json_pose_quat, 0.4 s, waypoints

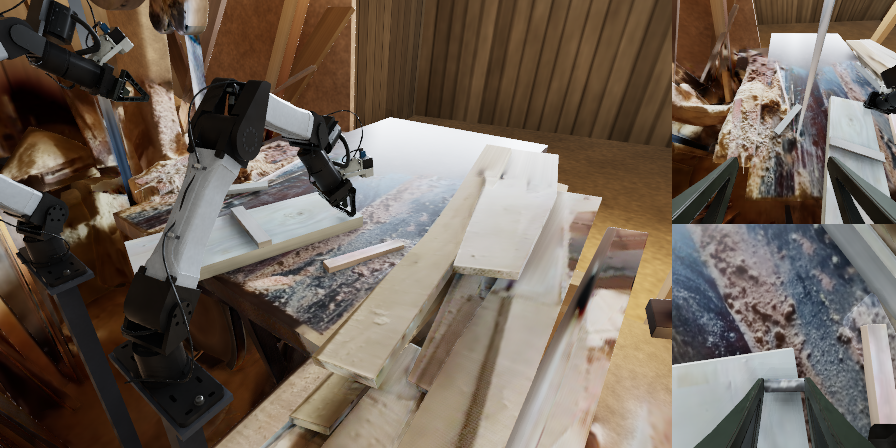R 536 -153 54, 44 -25 -86, -44 -90 4, 43. L 272 268 317, 85 -2 -53, -2 -100 1, 92. Camera -148 -677 485, 68 56 -48, 63 -77 0
{"right": {"position": [0.536, -0.153, 0.054], "rotation": [0.078, 0.942, -0.211, 0.249], "gripper": 0.043}, "left": {"position": [0.272, 0.268, 0.317], "rotation": [0.007, 0.876, -0.005, 0.483], "gripper": 0.092}}

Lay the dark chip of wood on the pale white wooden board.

{"right": {"position": [0.528, -0.124, 0.067], "rotation": [0.055, 0.944, -0.186, 0.268], "gripper": 0.000}}
